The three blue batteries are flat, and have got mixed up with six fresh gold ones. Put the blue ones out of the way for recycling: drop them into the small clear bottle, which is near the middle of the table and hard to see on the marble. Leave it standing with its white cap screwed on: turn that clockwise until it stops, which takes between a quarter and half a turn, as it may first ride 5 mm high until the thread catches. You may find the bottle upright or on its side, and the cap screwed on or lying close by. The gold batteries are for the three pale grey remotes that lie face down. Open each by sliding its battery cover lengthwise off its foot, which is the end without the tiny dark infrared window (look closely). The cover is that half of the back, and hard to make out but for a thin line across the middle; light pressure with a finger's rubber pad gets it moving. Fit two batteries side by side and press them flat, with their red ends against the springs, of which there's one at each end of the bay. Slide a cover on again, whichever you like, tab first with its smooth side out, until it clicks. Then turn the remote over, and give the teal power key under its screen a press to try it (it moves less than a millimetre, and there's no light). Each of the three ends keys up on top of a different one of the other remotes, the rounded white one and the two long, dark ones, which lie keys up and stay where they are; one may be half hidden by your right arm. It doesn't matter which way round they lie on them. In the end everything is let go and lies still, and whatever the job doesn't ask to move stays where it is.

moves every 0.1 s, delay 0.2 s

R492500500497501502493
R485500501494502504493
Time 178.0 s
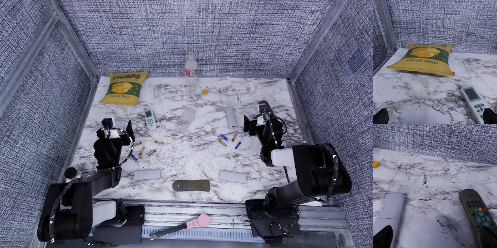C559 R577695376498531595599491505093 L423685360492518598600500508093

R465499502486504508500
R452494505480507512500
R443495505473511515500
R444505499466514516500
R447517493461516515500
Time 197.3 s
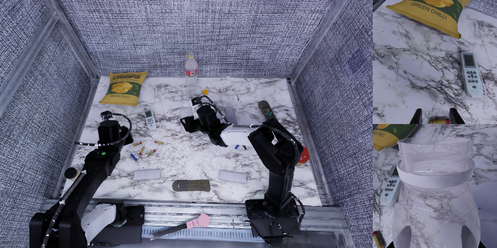C559 R495700375440548564580533550053 L428689352488567573594484531026

R481469493546492507490 L510532460452482477500
R487476496535495507490 L510529459452482477500
R491478499526497508490 L511526458452482477500
R493480501518498508490 L513528460457484479500
R494487500513499508490 L514531462461486481500
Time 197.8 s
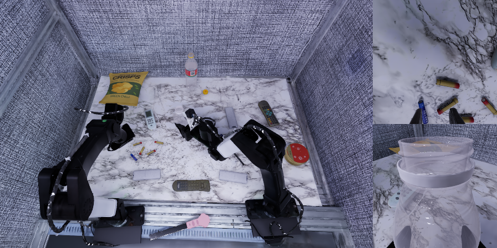C559 R489698372431516571572504569053 L430701345500598518579489560026

R495495499510499506490 L511532468472490487500
R495500499508499505490 L508529476482494492500
R495501499507498505490 L506521484490496495500
R495501500507498506490 L504518486493497497500
R495500500506498506490 L502513489494497498500
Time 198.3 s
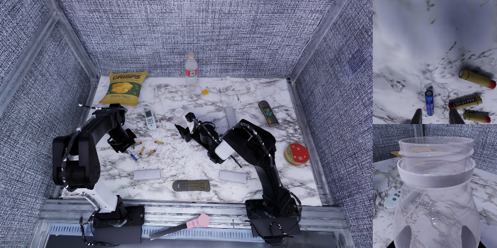C559 R488702373431511572572500569053 L432713339512599490572498569026

R495501500506498505490 L501509489494498498500
R495500500504498504490 L501506489494498498500
R495500500503498503490 L501505488494498499500
R496500500503499502490 L501505487493498499500
R496500500502499501490 L501505486493498499500
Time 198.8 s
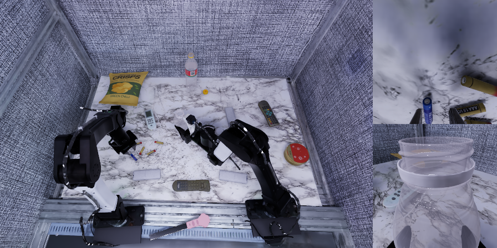C559 R488703373431506572572500569053 L433715339513599491571497570026

R496500500 L501504487494499499500
R496500500 L501502489495499499500
R496500499 L501500492496499499500
R497500499 L500500496
R498500498 L500500498
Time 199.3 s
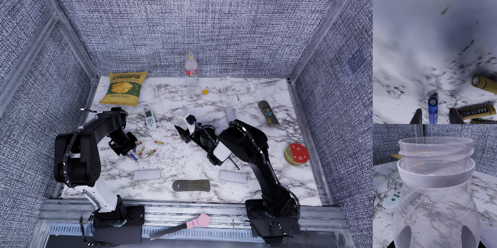C559 R488703373431505572572500569053 L433716336514598486570500571026

R499500499
hold
L500499502
L500499502
L500499502
L500499502
L500499502
L500499502
L500499502
hold
L500499502
L500499502
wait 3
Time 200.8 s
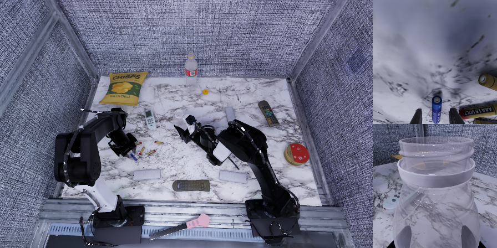C559 R487703373431504572572500570053 L433716336514598485570501571026

hold
L501501499
L502503499
L502506498501500499500
L502508498
L502510498
L502511497
L501510498
L501509497
L501507497
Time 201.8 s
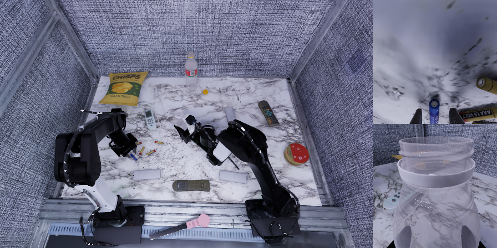C559 R487703373431504572572500570053 L433717336515598486570499572026

L501506496
L501506495
L501505496
L501503499
hold
